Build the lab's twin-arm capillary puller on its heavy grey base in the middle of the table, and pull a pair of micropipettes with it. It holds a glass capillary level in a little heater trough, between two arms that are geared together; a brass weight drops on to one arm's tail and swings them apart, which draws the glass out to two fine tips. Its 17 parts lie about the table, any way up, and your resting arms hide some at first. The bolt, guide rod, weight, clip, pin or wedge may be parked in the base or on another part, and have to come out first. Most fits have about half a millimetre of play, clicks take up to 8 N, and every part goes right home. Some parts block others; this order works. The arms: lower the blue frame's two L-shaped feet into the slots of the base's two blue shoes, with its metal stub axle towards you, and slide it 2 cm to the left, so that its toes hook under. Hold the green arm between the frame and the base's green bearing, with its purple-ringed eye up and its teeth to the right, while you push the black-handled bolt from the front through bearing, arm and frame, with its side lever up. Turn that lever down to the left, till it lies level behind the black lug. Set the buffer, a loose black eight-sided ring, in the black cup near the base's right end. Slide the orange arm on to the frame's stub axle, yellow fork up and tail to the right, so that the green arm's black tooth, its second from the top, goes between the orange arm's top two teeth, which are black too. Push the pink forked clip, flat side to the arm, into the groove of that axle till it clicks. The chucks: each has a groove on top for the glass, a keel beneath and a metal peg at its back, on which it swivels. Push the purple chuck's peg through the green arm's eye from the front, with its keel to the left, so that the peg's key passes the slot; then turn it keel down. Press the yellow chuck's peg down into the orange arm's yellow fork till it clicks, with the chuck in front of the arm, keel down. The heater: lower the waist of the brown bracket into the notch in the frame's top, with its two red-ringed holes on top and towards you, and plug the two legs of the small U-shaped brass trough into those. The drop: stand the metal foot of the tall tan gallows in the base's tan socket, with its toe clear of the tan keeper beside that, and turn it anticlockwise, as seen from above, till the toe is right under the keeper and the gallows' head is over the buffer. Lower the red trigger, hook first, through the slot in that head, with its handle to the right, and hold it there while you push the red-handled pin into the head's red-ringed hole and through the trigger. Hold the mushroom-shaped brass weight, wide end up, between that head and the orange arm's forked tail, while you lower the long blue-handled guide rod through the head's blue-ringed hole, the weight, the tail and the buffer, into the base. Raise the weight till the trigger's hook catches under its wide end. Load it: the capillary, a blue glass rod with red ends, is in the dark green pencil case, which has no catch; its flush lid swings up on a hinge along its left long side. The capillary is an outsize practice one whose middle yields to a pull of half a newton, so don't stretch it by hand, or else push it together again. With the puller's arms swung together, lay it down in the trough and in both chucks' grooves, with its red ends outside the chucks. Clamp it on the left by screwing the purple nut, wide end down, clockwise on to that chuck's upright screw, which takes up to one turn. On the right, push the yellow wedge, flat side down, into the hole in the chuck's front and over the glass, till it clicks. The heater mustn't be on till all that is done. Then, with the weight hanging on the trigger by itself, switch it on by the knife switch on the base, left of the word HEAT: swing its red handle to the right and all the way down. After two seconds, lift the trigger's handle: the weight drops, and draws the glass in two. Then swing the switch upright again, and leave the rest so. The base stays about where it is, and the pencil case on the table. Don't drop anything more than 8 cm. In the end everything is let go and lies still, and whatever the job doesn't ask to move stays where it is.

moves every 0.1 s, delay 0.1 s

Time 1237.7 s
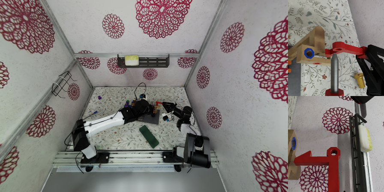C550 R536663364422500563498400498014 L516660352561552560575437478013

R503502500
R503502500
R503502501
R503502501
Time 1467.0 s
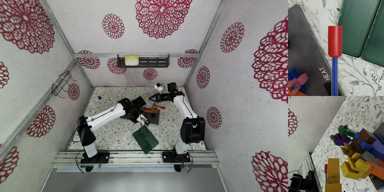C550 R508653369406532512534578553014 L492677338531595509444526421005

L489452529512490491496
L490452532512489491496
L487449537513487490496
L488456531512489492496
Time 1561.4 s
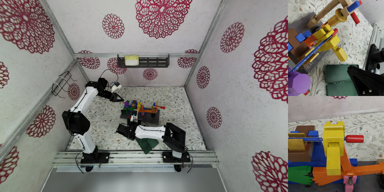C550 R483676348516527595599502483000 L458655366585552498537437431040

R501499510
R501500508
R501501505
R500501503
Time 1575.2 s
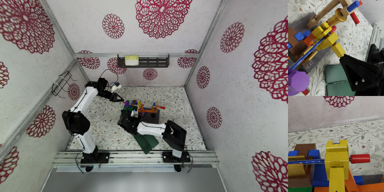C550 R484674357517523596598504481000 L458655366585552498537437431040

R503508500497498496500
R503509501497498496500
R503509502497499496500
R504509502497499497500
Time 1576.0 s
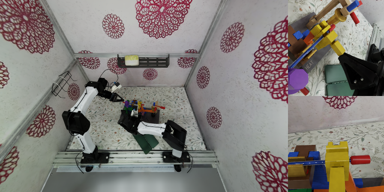C550 R484673358517522596598503482000 L458655366585552498537437431040

R503510501497499498500
R503510501497499498500
R503510500497499498500
R503510500497499498500
R504510501497499498500
R505510502497500498500
R505509503497500498500
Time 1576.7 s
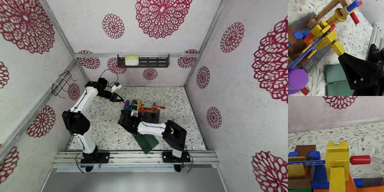C550 R484673358517522596598503482000 L458655366585552498537437431040

R506509504497500498500
R507509504497501498500
R507508505497501498500
R507508505497501498500
R507508504497501498500
R507509504497501498500
R507509504497501498500
R507509504497501498500
R507508504497501498500
R507509504497501498500
R507508504497501498500
R507509504497501498500
R507508504497501498500
R507508505498501498500
R508508507498501498500
R509507507498502499500
R510507508498502499500
R511507509498503499500
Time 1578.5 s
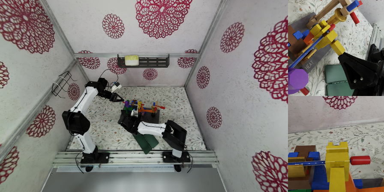C550 R484673359517522596598503482000 L458655366585552498537437431040

R512506510499503499500
R512506510499503499500
R512506509499503499500
R512507509498503499500
R511507509498503499500
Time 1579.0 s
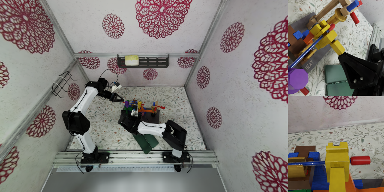C550 R484673359517522596598502482000 L458655366585552498537437431040

R511507509498503499500
R512507509498503499500
R512507509498503499500
R512507509498503499500
R512507509498503499500
R511507509498503499500
R510507507498503499500
R509507505498502499500
R507506502498501499500
R505506499497501499500
R505506499497501498500
R504506497497500498500
R502506495497499497500
R501505493497499497500
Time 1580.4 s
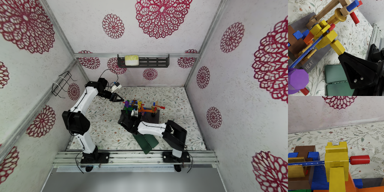C550 R484673359517522596598504482000 L458655366585552498537437431040

R499505491496498497500
R500505491497498497500
R499505492497498497500
R499504493497498497500
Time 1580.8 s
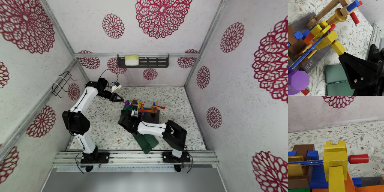C550 R484674358517523596598503481000 L458655366585552498537437431040

R499504493497498497500
R498504493497498497500
R498503493497498498500
R498503493498498498500
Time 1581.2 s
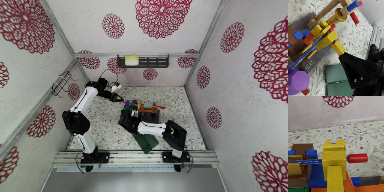C550 R485674358518523596598502481000 L458655366585552498537437431040

R497503493498498498500
R497503493498498498500
R497503493498498498500
R498503494498498498500
R498503494498498498500
R497503494498498498500
R497503493498497498500
R497503493498497498500
R497503493498498498500
R497503493498498498500
R497503493498498498500
R498503494498498498500
R498503494498498498500
R498503494498498498500
R497503493498497497500
R497503493498497497500
R498503494498498498500
R499503495498498498500
R499503495498498498500
R499503495498498498500
R499502496
R499501497499499499500
R500499499
R501498500500500499500
R500497500
R501496502501501500500
R501495503
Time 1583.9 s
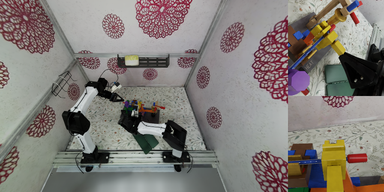C550 R485674358518523596598502481000 L458655366585552498537437431040

R502494504501501501500
R502494503
R501494503
R501494502
R501495502
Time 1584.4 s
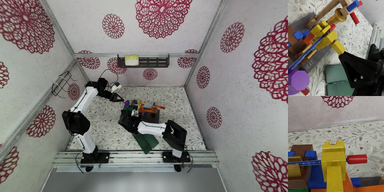C550 R485674359518523596598503481000 L458655366585552498537437431040

R501495502
R501495502
R501495502
R501495502
R501495501
R501496501
R501497500
R501498500
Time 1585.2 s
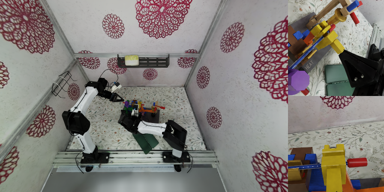C550 R485673359518523596598503480000 L458655366585552498537437431040

R501498499
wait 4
R501499500
R502499501501501500500
R502500502
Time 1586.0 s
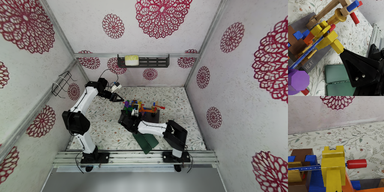C550 R485672359518523596598504480000 L458655366585552498537437431040

R503500503
R503500504501502500500
R504500504
R505501505
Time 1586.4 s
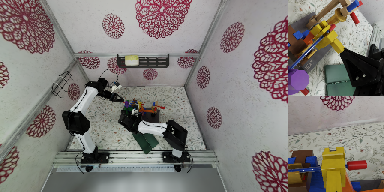C550 R485672359518522596598504480000 L458655366585552498537437431040

R505501505501503500500
R506501506501503500500
R507501507501503500500
R507501507501503500500
R506501506501503500500
R506501506501503500500
R506501506501503500500
R506501506501503500500
R507501506501503500500
R506501506501503500500
R506501506501503500500
R506501506501503500500
R506501506501503500500
R507501507501504500500
R508502508502504500500
R508502508502504500500
R509502509502504500500
R509502510502505500500
R510503510502505500500
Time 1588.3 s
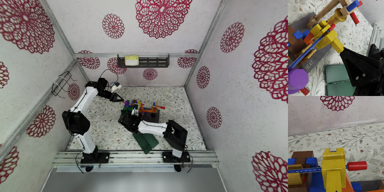C550 R485672360518522596598504480000 L458655366585552498537437431040

R511503510502505500500
R511503511502505500500
R511503511502505500500
R511503511502505500500
R511503511502505501500
R511503511502505501500
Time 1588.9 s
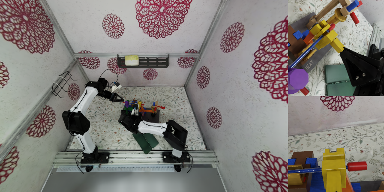C550 R485671360518522596598504480000 L458655366585552498537437431040

R511503511502505501500
R511503511502505501500
R511504511502505501500
R511504511502505501500
R511504511502505501500
R511504510502505501500
R509504508501504500500
R507505505501503500500
R505506501500502499500
R502507497499501499500
R501508495498500498500
R499508492498499498500
R497508490497497497500
R495508488497496497500
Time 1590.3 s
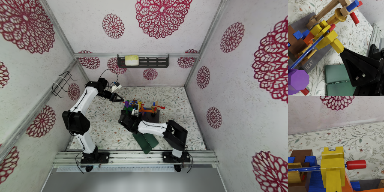C550 R485672359518523596598503480000 L458655366585552498537437431040

R495508487497497497500
R495508485497497497500
R495508484497498498500
R495507484498498498500
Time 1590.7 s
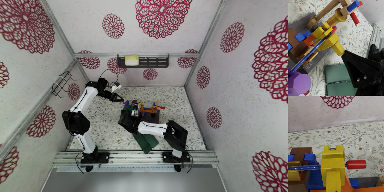C550 R485673357518524596598502481000 L458655366585552498537437431040

R496506488
R497507488499499498500
R497506488
R497505487499499497500
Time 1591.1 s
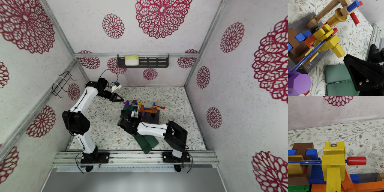C550 R484673355517525595598503482000 L458655366585552498537437431040

R497505487499499497500
R498506490499499497500
R499506492500499497500
R498506493500499496500
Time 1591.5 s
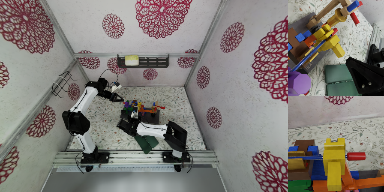C550 R484673353517525595598503482000 L458655366585552498537437431040

R498506494500499496500
R498506494500499497500
R498506494500499497500
R498506494500499496500
R498506494500499496500
R498506494500499496500
R498506494500499496500
R498506494500499496500
R499506494500499497500
R500506496
R501506498
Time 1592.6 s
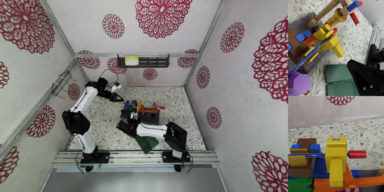C550 R483672352516525596599502483000 L458655366585552498537437431040

R502506499
R501507499
R501506499
R501507499
R501507499
R501506499
R501507499
R501507499
R501506499
R501506499
R501506499
R500504490 L504498500504503502500
R499501480 L508496500507506503500
R511496476499501498500 L513493500512510505500
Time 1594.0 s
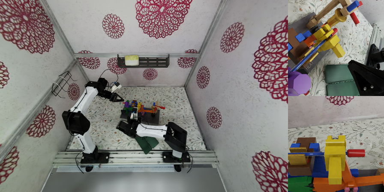C550 R483672351516525596599502483000 L458655366585552499537438431040

R525492477498502499500 L517494501515513507500
R542493484498503498500 L516501501514514508523
R551490486498503499500 L513506502512513508523
R551492488498503499500 L510509502511511508512
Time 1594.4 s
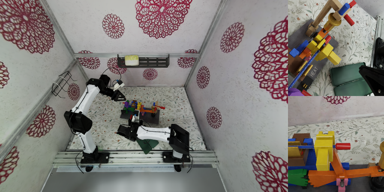C550 R491669343516526595598503483000 L464650366583556497529453417062

R549496490497502498500 L510510501511511508520
R548500492497501497500 L510510501512512508520
R548503492496501497500 L511509502512512507511
R547505495497501497500 L511512503511512507505
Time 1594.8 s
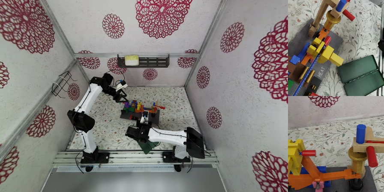C550 R503665340517526595598504482000 L467650366579561496523464410082

R546508497497500497500 L511514503511512507505
R544512498496500496500 L511515503511512507500
R541516502497499497500 L511516503512513507500
R537520506498498498500 L512517503512513507500
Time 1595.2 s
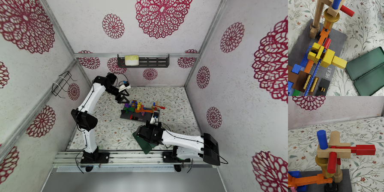C550 R519664339519525595598504479000 L470651366576565494513475404086

R533524509499497498500 L511518504512512507500
R522525514500495498500 L511520504512513507500
R510523517501494499500 L511521505512512506500
R503522518502493499500 L510521506511511505500
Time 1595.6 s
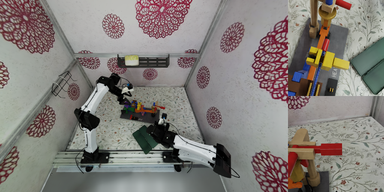C550 R534671341522523595597501477000 L474655366572569492502486401086

R497516516502493500500 L508519506509509505500
R494511514503493502500 L508521506508509505500
R492507513503494503500 L508522506507508505500
R492508511503494503500 L508522505507508504500
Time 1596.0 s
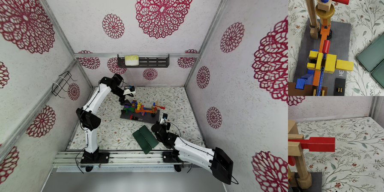C550 R537677345522521595597499478000 L476657366569572492493496400086

R493509510502495502500 L507521505506507504500
R494509509502495502500 L506519505505506504500
R494506507501495502500 L506516505505505503500
R494504504501495503500 L507518505505505504500
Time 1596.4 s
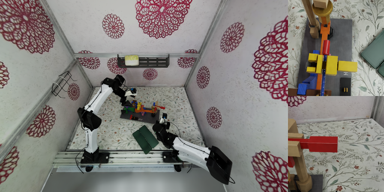C550 R537679347521520596598498479000 L478660367567574493487502401086

R493503503500495503500 L506520504504505504500
R495504502500496502500 L505516504503504503500
R495505502499496502500 L503514504501503503500
R496505502499496501500 L502512504
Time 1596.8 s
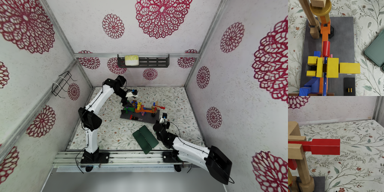C550 R536679348520519596598500480000 L479662367566575493483505402086

R496506501499496501500 L502512504
R496505501499497501500 L502510503
R496505501499497502500 L502508503
R496505501499497502500 L502507502
